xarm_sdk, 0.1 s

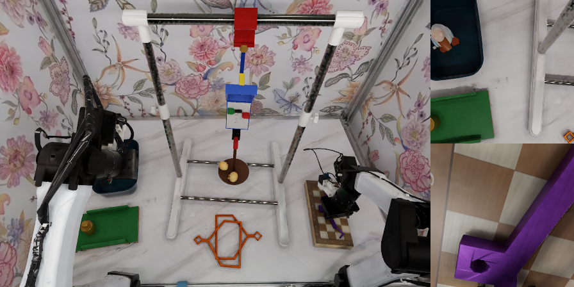R 241 -336 43, -1 0 -100, 17 -99 0, 28. L 249 287 344, 55 1 -84, 1 -100 0, 52. Camera -129 59 887, 64 0 -77, -1 -100 0
right.set_servo_cartesian([241.1, -335.7, 43.5, -180.0, 0.6, 9.8])
right.set_gripper_position(253)
left.set_servo_cartesian([249.0, 286.7, 344.4, -179.8, -33.1, 0.4])
left.set_gripper_position(465)

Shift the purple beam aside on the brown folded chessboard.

right.set_servo_cartesian([243.7, -336.0, 50.2, -180.1, 0.1, 9.6])
right.set_gripper_position(213)
left.set_servo_cartesian([248.8, 286.8, 344.4, -179.8, -33.1, 0.4])
left.set_gripper_position(462)
